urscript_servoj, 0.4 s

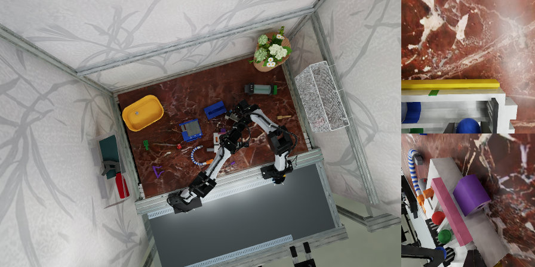R joints 15 127 83 -62 -49 -20, 304 -94 39, -36 69 -63, 29 -56 -78, 0. L joints -54 120 90 -53 13 48, 223 -58 54, -11 -22 -97, -97 22 6, 20. Camera 285 116 1378, 5 -1 -100, -27 -96 0
servoj([0.2568, 2.2100, 1.4543, -1.0818, -0.8570, -0.3459]) # right
rq_move(255) # right
servoj([-0.9348, 2.0984, 1.5787, -0.9298, 0.2235, 0.8429]) # left
rq_move(199) # left

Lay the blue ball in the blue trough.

servoj([0.2589, 2.2120, 1.4596, -1.0758, -0.8425, -0.3451]) # right
servoj([-0.9385, 2.1026, 1.6130, -0.9079, 0.2032, 0.8530]) # left
rq_move(213) # left
